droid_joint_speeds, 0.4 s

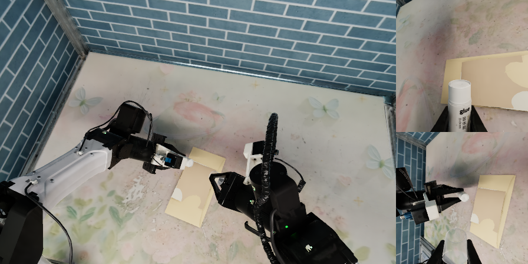R joints 39 84 65 -23 -12 54, 303 -10 202, 43 63 -64, 2 -72 -69, 24. L joints -11 108 67 -24 47 83, 370 102 81, 13 -78 -62, -93 11 -34, 24. Camera 159 6 763, 41 8 -91, 19 -98 0

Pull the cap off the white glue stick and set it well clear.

[-0.01, 0.01, 0.02, -0.04, 0.00, -0.02, 0.88, 0.00, -0.01, -0.01, 0.00, 0.01, 0.01, 0.87]
